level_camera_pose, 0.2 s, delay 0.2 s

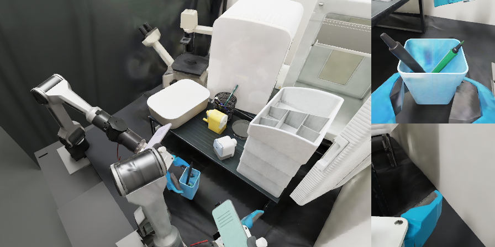R 247 669 187, 92 28 26, 27 2 -96, 107. L 5 697 369, 78 49 -39, -45 -1 -89, 56. Camera 789, 0 72 69, 100 0 0
R562667297592528526527502404107 L501674342578549461455499411056

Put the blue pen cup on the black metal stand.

R562666297592527527528501404108 L501674342578549461455499411028
